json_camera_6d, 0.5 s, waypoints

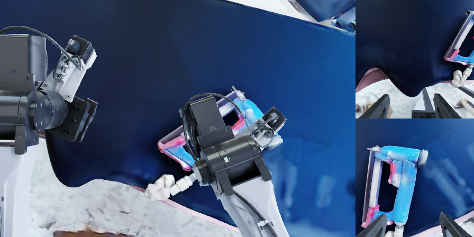R 106 71 887, 26 1 96, 68 71 -19, 73. L -172 -19 819, 19 -6 98, 90 42 -15, 60. Camera 1054, 0 -38 -93
{"right": {"position": [0.106, 0.071, 0.887], "rotation": [0.687, -0.704, -0.181, 0.678, 0.710, -0.191], "gripper": 0.073}, "left": {"position": [-0.172, -0.019, 0.819], "rotation": [0.402, -0.906, -0.134, 0.896, 0.420, -0.147], "gripper": 0.060}}

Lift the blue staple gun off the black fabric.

{"right": {"position": [0.063, 0.058, 0.931], "rotation": [0.780, -0.572, -0.254, 0.523, 0.819, -0.237], "gripper": 0.070}, "left": {"position": [-0.169, -0.008, 0.814], "rotation": [0.421, -0.896, -0.139, 0.881, 0.441, -0.174], "gripper": 0.060}}
